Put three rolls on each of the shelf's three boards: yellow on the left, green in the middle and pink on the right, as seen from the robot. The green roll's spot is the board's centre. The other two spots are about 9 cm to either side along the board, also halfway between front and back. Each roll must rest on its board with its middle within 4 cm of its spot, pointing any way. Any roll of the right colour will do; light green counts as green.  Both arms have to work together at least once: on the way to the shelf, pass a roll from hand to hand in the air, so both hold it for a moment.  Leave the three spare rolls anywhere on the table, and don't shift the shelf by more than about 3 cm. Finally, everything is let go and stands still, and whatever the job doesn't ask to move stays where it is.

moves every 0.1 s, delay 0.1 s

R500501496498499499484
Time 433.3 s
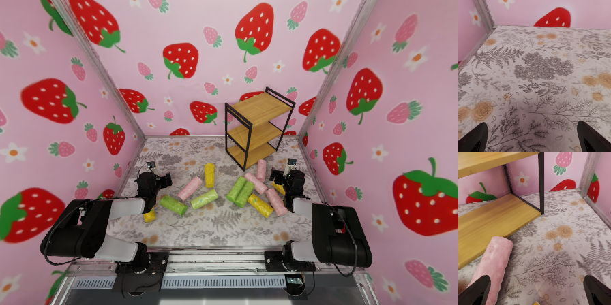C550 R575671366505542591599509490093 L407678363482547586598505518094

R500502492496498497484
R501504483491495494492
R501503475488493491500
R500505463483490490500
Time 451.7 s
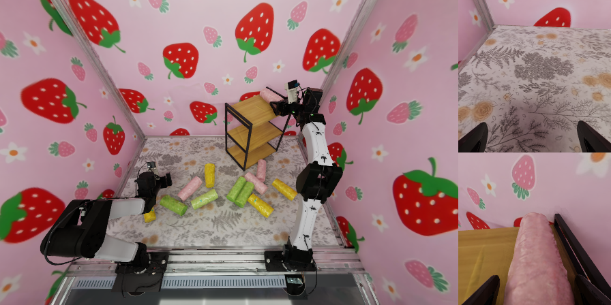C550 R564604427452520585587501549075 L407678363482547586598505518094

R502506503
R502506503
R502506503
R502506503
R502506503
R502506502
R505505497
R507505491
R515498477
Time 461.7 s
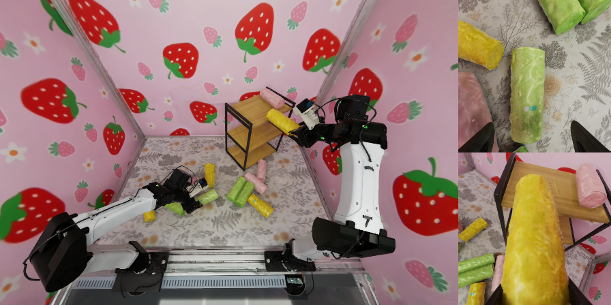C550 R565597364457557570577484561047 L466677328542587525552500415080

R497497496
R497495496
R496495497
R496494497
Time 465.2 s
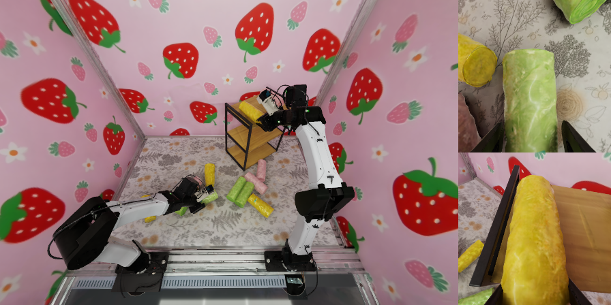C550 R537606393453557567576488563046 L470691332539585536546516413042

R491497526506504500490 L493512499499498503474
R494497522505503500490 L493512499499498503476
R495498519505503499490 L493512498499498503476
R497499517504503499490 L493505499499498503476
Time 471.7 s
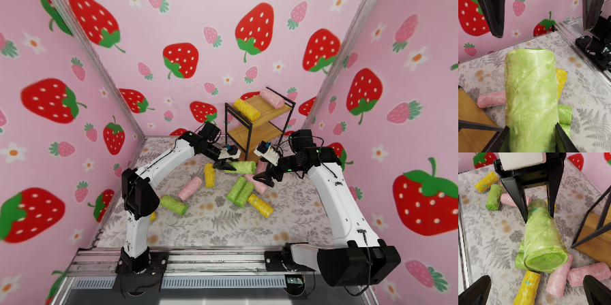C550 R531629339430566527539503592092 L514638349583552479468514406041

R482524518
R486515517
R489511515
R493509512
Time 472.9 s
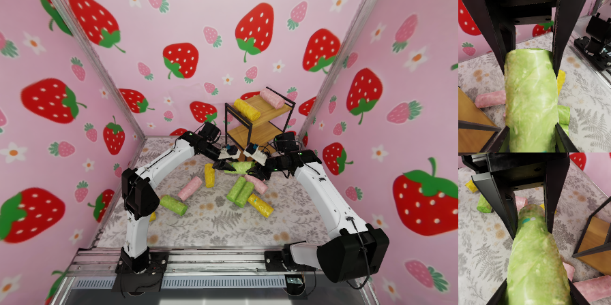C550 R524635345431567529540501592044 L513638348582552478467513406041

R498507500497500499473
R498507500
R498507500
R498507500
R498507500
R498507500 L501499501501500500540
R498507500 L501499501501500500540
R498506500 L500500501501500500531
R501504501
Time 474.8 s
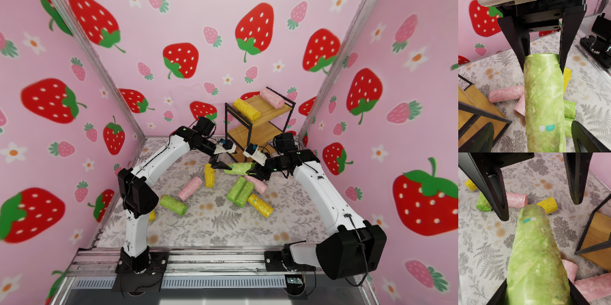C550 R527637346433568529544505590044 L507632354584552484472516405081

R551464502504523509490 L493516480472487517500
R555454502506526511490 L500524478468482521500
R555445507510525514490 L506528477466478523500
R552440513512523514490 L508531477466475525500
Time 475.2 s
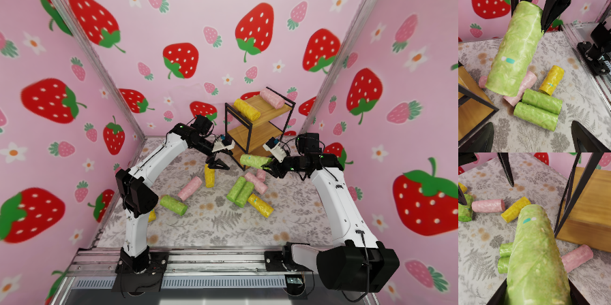C550 R547628348441563551568505573044 L507634351579559483485491401081

R547435523515519514490 L507534478466472526500
R544431530518516513490 L505535480467470526500
R540432537520511512490 L504536481469468526500
R538436542520507510490 L505535483471467525500
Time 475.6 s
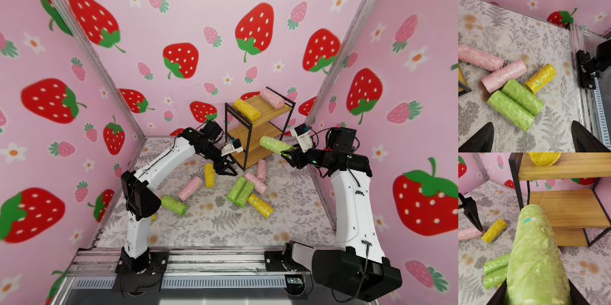C550 R564611356449549571583506556044 L511641345571569484514464408081

R530443540518504508490 L506534484473466524500
R523448535517501506490 L506533485475465523500
R514456525514499504490 L506534485477464523492
R511462519513499502490 L506535485478463522492
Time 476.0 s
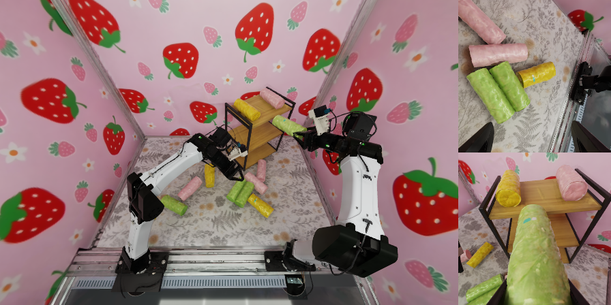C550 R574600369450537578585506552044 L515648340561578487548450428078

R506472510510499501490 L506535486480462522495
R502479504508499500490 L505534487482461521500
R501482501507499500490 L505534488484459520500
R501483501507499499490 L505533488485459519500
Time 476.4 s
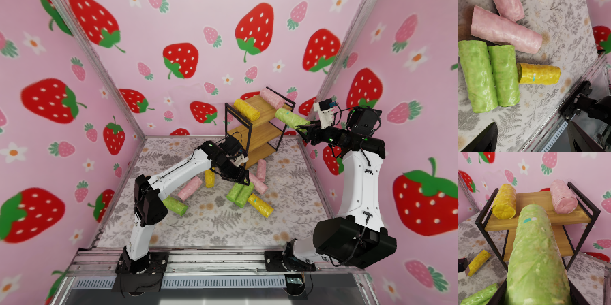C550 R575597371449534579585506552044 L520655335552585492576450459074

R501483501507499499490 L506533488487458518500
R501484501507499499490 L507533489488457517500
R501484501507499499490 L508531490491456516500
R501484501507499499490 L509529492493456515500
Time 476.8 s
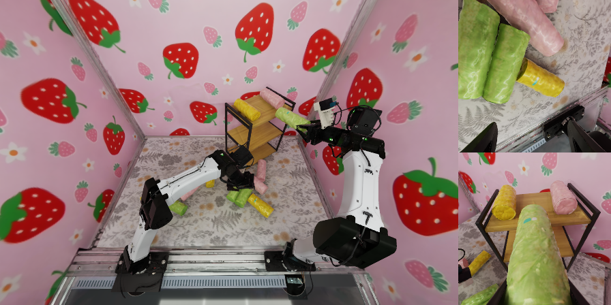C550 R575597371449533579585506552044 L525663330542591498591458497074

R501485500506499499490 L511526494495455513500
R501485500506499499490 L513523496497455511500
R501486500506499499490 L513521496499455509500
R501486500506499499490 L512521495501456508500
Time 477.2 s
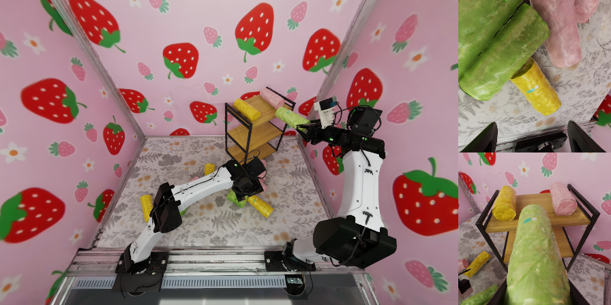C550 R575596371449533580585506552043 L533670327534594509587465535074

R501486500506499499490 L507519495501461508500
R501486500506499499490 L503516496502466507500
R501486500506499499490 L497513498502473507500
R501487500505499499490 L492512498502478507500
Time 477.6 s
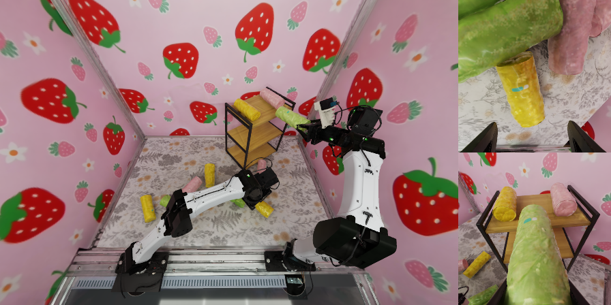C550 R575596371449531580585505553043 L540674325529594519572465560074

R500489500504499499490 L488510500502485508500
R500492500503500499490 L485508500501491508500
R500495500 L485507500501495508500
R500497500 L485506499501497508500
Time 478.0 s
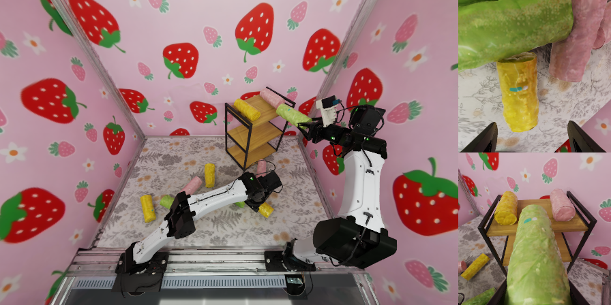C550 R575593371448529580585503553043 L541675325527594522564465568074

R500497499 L485506498501498508500
R500498499 L485506498501498508500
R500498499 L485507498501499508500
R500498499 L485506498501499508500
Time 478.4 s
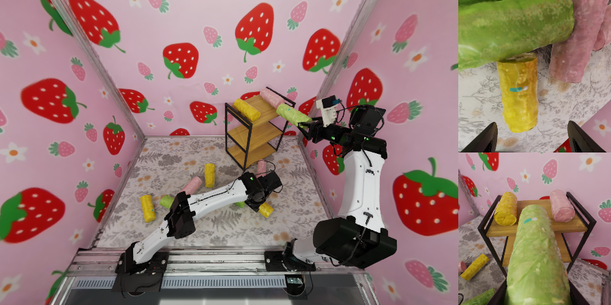C550 R575593372448529580585503553043 L541675325527594522563465569074

R500498499 L485506498501499508500
R500498499 L486506497501499508500
R500498499 L486507497501499508500
R500498499 L486506497501499508500
R500498499 L485506498501499508500
L485507498501500509500
L485506498501500509500
L486506498501500508500
L486507498501500508500
L486508497501500509500
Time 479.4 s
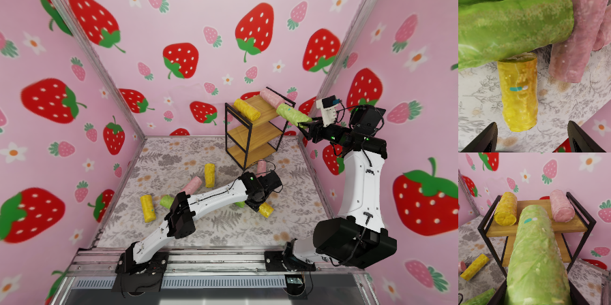C550 R575593372448529580585503553043 L541674325527594522563465569074

L486508497501500509500
L486508497501500508500
L485508498501499508500
L485508498501499508500
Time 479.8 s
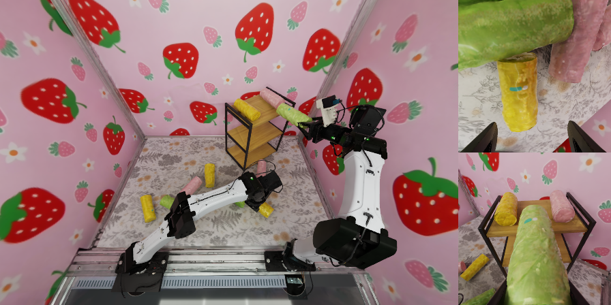C550 R575593371448529581585503553043 L541675325527594522563465569074

L485507498501500508500
L486507497502500508500
L486507497502500508500
L486506497501500508500
L486505498501499508500
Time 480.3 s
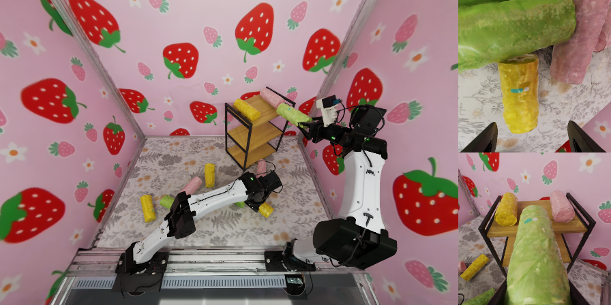C550 R575593371448529581585503553043 L541675325527594522563466569074

L486505498501499508500
R497501507 L488513498501500508500
R495502514 L489521499501499508500
R488505527 L492534501501499508500
R482509540 L493547502501499509500
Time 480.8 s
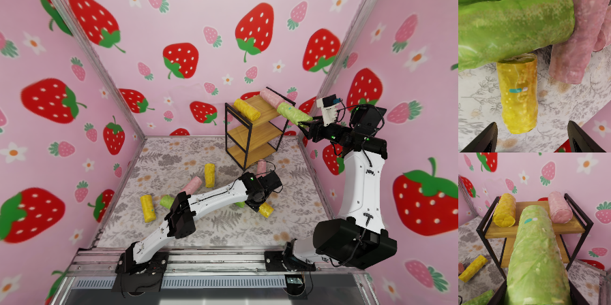C550 R574591373450528582585501552043 L541677326527594523563465569074

R476516553 L494548503501499509500
R475520561497501500490 L494543503501500508500
R473520562498502500490 L493531503502500507500
R472518561 L492523503502500506500
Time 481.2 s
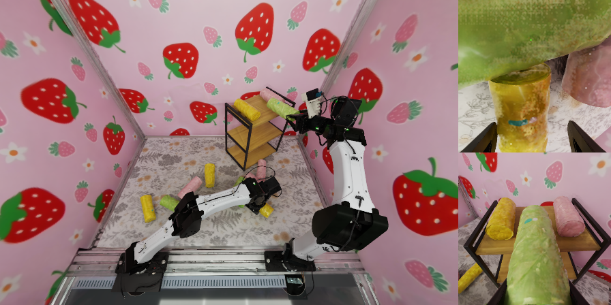C550 R564595389447529580584502555043 L543688327525594522564467570074

R472518557 L491519502502500506500
R473517554500503500490 L489519502502500507500
R478517547500503500490 L487519501501500508460
R481517540 L486518501501500508460
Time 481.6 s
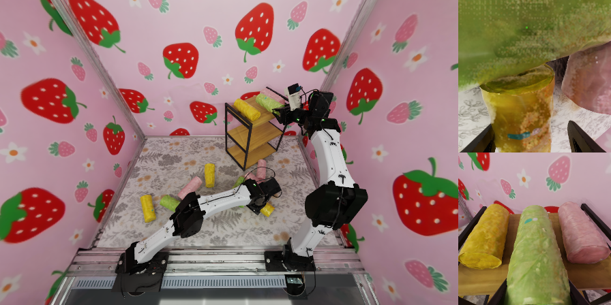C550 R555599404447529580584502555043 L544690327527594523563465569055

R485516532 L486516500501500508461
R487514527 L485515500501500509473
R488513523 L485515500501500509473
R490513521 L485515500501500509473
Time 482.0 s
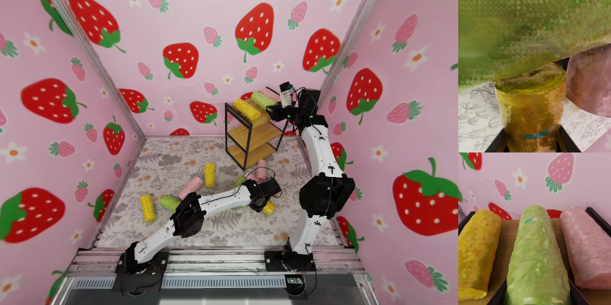C550 R551601411449529581585501553043 L545690327527593523563465569043

R491514518 L485507496501500509490
R492515516 L485500493501500509490
R493515513498500500531 L484483488501499508490
R494514511498500500531 L482466485501499508490
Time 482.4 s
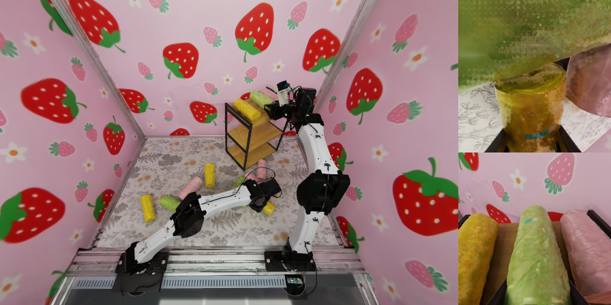C550 R550601414449529581585501553048 L544690327526594523563466569043

R494513509498500500524 L475448496500499504490
R495515508 L468432508501498500490
R495518508497500500500 L458422524501497495490
R495518508497500500500 L450419538502497492490
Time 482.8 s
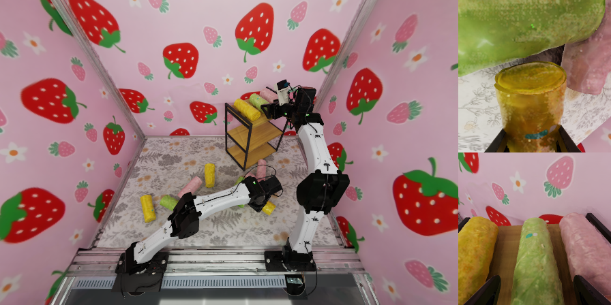C550 R550600414450527582585501552072 L541676327529593522561464571043

R495518508497500500500 L446424542503498490490
R494519508496499500500 L449431540504499490490
R498519502496499500500 L455437533506501489490
R502518496496499500500 L460438529508502488490
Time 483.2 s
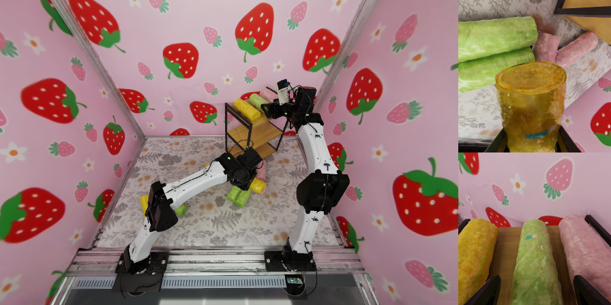C550 R550599414450526582585500552072 L525654344540588528550454574043

R510514482496499500500 L465445523508503489490
R516504468496499500500 L469449519509503490490
R519492452499498498520 L477461512508503492490
R516488443501496497520 L482470506506503495490
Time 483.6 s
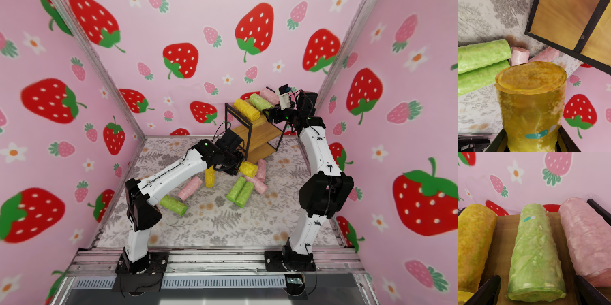C550 R555602408451529582586503551082 L515640353549580534543443570043

R499505434498492494511 L489480500504503498490
R486523431495489493500 L492486498503502499490
R478539430494488491500 L493488496503502500490
R477544430494487490500 L493488496503502500490
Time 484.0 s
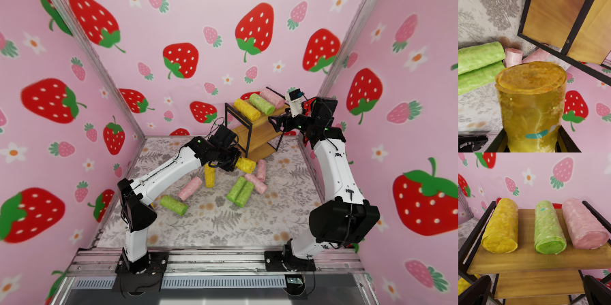C550 R555600385448531580583497555092 L515638354552578535542441569043

R476543429497487490500 L492489496503501501490
R476539429499486490500 L492489496503501501490
R476539428502486490500 L492489496503501501490
R474538429503485490500 L492489496503501501490
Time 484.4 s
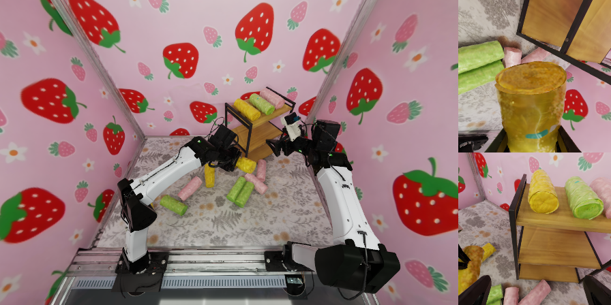C550 R550609362445535576578489562092 L515638354552578534542441569043

R473540430505484490500 L491489496503501501490
R473540432506483490500 L491489496503501501490
R474540443505484491500 L491489496
R475538453504486492500 L491489496
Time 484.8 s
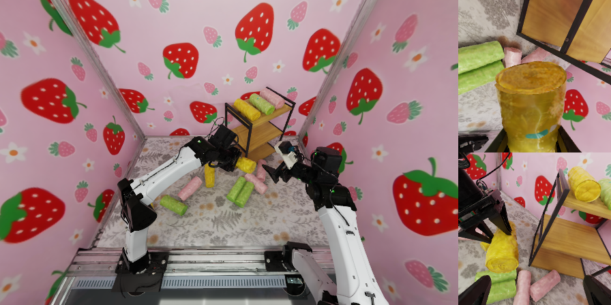C550 R543616340439532572567474569092 L515638354552578534542441569043

R474534476501489494500 L492488496
R474532493499492495500 L493489497
R478524507499496497500 L494492498
R484522515498499497500 L494493498
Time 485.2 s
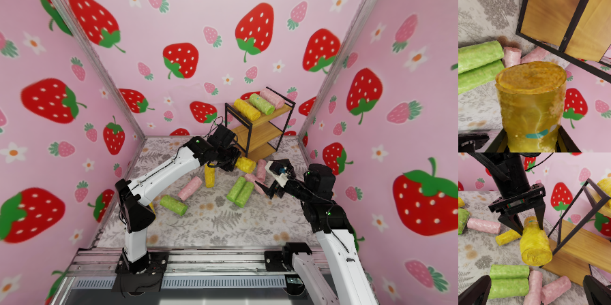C550 R534621332432531566557467575092 L514637354553578535543440568043

R493517514497502498500 L494493498
R497514510497502499500 L494493498
R500513506496502499500 L494494498
R499515504496501499500 L495496498
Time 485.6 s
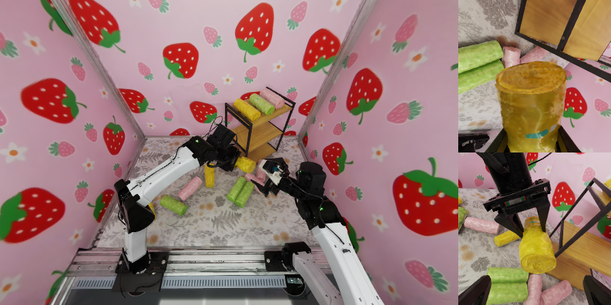C550 R533622335433531567558465574092 L514635353554577535543439567043

R498516503495500499500 L496500499
R498515502495500500500 L497504500
R498516501495499500500 L497505500
R498515501495499500500 L497505500
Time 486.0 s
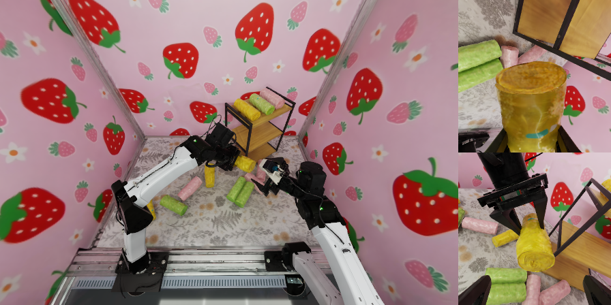C550 R533622336434531568558465573092 L514634353554576536543439566043

R498516501495499499500 L497505500
R497516500495499499500 L497505500
R497516500495499499500 L497505500
R498516501495499499500 L497505500
R498516501495499499500 L497505500
R498516501495499499500 L498504500
R497516501495499499500 L498504500
R497516501495499499500 L498503500
R498515500495499499500 L498503500
R498515500495499499500 L498504501
R498515500495499499500 L498503501
R498516501495499499500 L498503501
R498516501495499499500 L498503501
R498514500496499499500 L498503500
R498514500496499500500 L498503500
R498513500496499500500 L499503500
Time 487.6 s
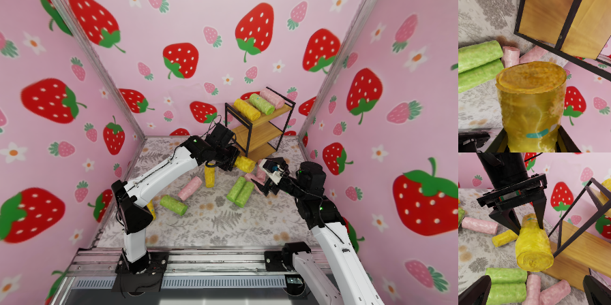C550 R533623336434531568558465573092 L513634353553577536543439567043

R498512500496499500500 L498503501
R498510500497499500500 L499503501
R498510500497499500500 L499503500
R494513506496500499500 L499502500
R491516513495500498500 L500501500
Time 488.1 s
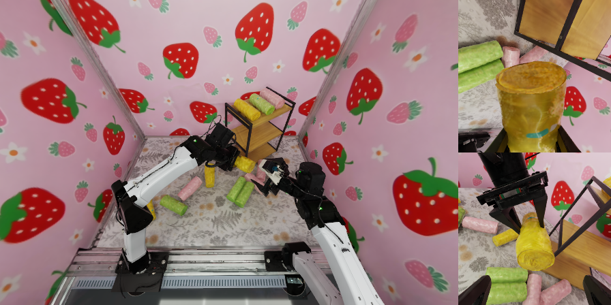C550 R533623336433532568558466574092 L513634353553577535543439567043

R484520522495501497500
R481520528496502496500
R481514527498502497500
R484508525500503498500
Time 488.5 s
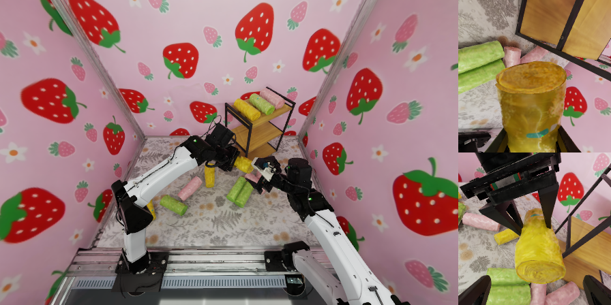C550 R526632342434540563555470577092 L513635353553577535544440567043

R488499519503503500500
R490495516504503501500
R493496512503502501500
R495498510 L501503500
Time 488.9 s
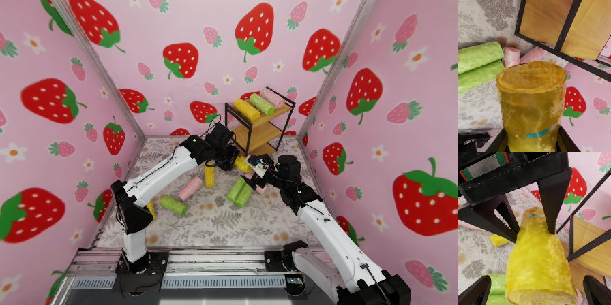C550 R523632346435539565557468576092 L513634353553577536543439567043

R496500507500501500460 L501504500
R495500506500501500460 L501504500
R496500504500501500460 L501504500
R496499503500500500462 L502503500
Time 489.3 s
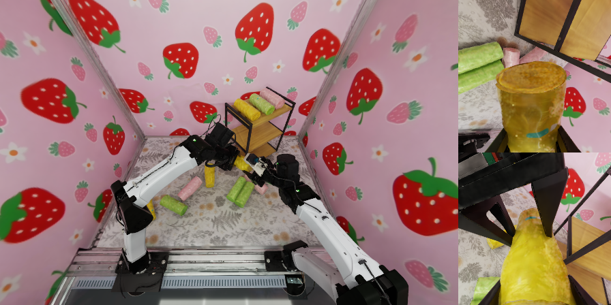C550 R523632348436539566558468575047 L513634353552577536543439567043

R497499503500500500470 L502503499
R497499503500500500470 L502503499
R497499503500500500470 L502503499
R497499503 L502504499
R497499503 L502504499499501499540
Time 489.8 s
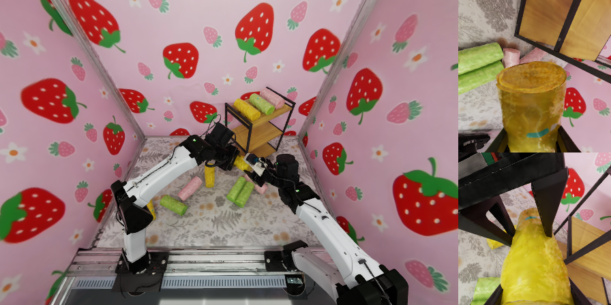C550 R523632348436539566558468575047 L512634353552577537543439567043

R497499503 L502503499499501499540
R498499502 L503504499499501499530
R499497501 L502504499
R500496500 L502504499
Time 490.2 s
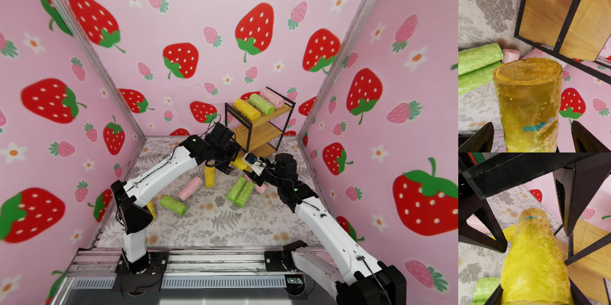C550 R522633348436540566558468575047 L512634354552577537543439566082

R500496500 L502504499
R500497500 L502504499
R500497500 L498499496
R500497500 L495493494
R506497499501500502490 L485482490
R512498499501501504490 L476471486499500500500
R525500496501503508490 L463465493499497499500
R537502493501504512490 L455466502500494499500
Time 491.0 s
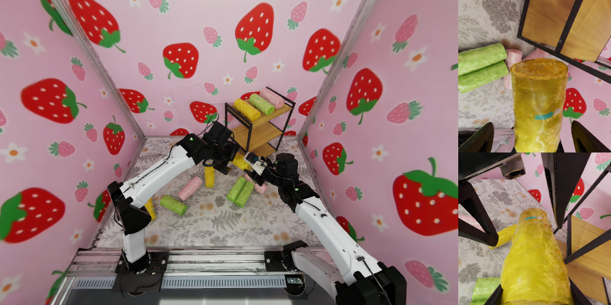C550 R525632349437538568560469573047 L508628352552577537542439567082

R549506492500505515490 L445481518499489500500
R555506495500505518490 L440495530497486502500
R555505507499504520490 L437502537497484502500
R552504517498502520490 L436505538497484502500
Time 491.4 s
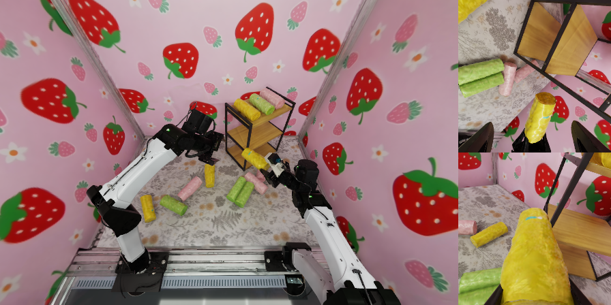C550 R547635351443529577575480563047 L489623362546577545530439573082

R542503528498498519490 L440503535498485501500
R537502533498495517490 L443502533499486500500
R527493530501493513490 L453501526500488500500
R521489526504492510490 L462501522500491499500
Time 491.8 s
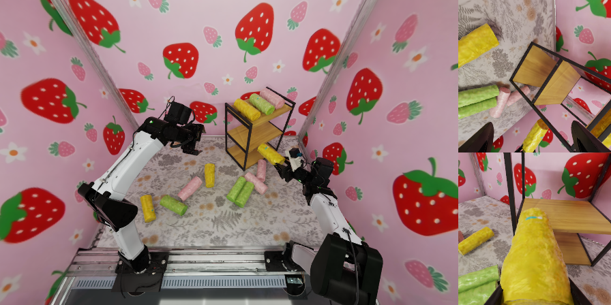C550 R563640363442524578580499560047 L469623374536577552516440578082

R512490516504492508490 L474501516500494499500
R508495511503493506490 L481501513500496499500
R504497503502495504490 L490502508
R501497499501496503490 L497505505
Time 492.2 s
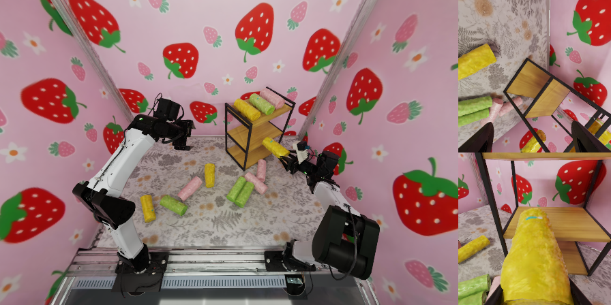C550 R567638369438519576578501563047 L461622378532576556510438578082

R499498496501497502490 L500507503
R499499496500497502490 L501507503
R500500497500497502490 L501507503
R500501497 L501507502
